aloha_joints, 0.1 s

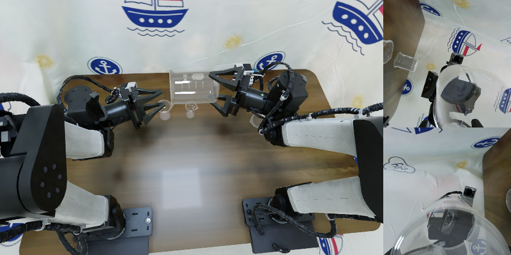R joints 7 86 23 61 -58 91, 310 -49 192, 42 91 -2, -4 0 -100, 87. L joints 5 94 21 70 74 -106, 299 93 162, 36 -93 -2, 33 10 94, 37. Camera -7 50 607, 43 -8 -90, -8 -100 5
[0.088, 1.643, 0.359, 1.215, 1.296, -1.859, 0.40, 0.118, 1.504, 0.407, 1.058, -1.021, 1.580, 0.93]

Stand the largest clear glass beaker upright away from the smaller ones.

[0.088, 1.643, 0.359, 1.215, 1.296, -1.859, 0.39, 0.118, 1.492, 0.419, 1.086, -1.019, 1.573, 0.49]
